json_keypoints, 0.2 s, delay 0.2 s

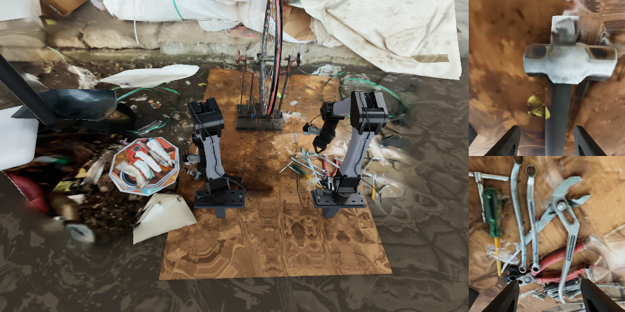R 299 -247 130, -1 0 -100, 77 -64 0, 63. L 196 321 75, -4 -1 -100, 98 -17 -4, 57. Camera -496 191 1057, 62 0 -78, 0 -100 0
{"right": {"points": [299.7, -247.2, 250.0, 266.8, -220.6, 130.2, 330.9, -273.9, 129.8]}, "left": {"points": [201.5, 321.7, 195.0, 233.9, 314.2, 73.6, 158.5, 327.1, 76.8]}}

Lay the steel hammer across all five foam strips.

{"right": {"points": [299.7, -247.1, 249.8, 266.9, -220.6, 130.1, 330.7, -273.6, 129.6]}, "left": {"points": [206.1, 316.7, 197.5, 244.5, 310.9, 77.5, 168.3, 322.5, 77.4]}}
